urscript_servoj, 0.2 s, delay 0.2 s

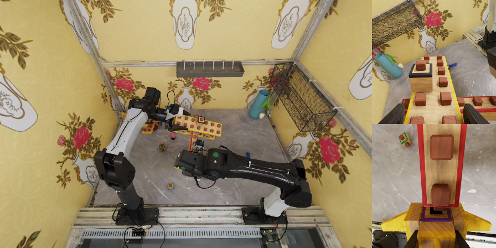R joints 75 95 93 -65 21 79, 153 48 235, 43 27 -86, -5 -95 -32, 30. L joints -14 99 105 -67 70 84, 316 63 362, -7 -95 -30, -91 19 -38, 62. Camera -141 58 882, 65 1 -76, 0 -100 -2
servoj([1.3145, 1.6578, 1.6255, -1.1355, 0.3583, 1.3701]) # right
rq_move(167) # right
servoj([-0.2503, 1.7364, 1.8347, -1.1737, 1.2240, 1.4598]) # left
rq_move(76) # left

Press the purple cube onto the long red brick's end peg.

servoj([1.3062, 1.6563, 1.6311, -1.1555, 0.3396, 1.3618]) # right
rq_move(255) # right
rq_move(193) # left
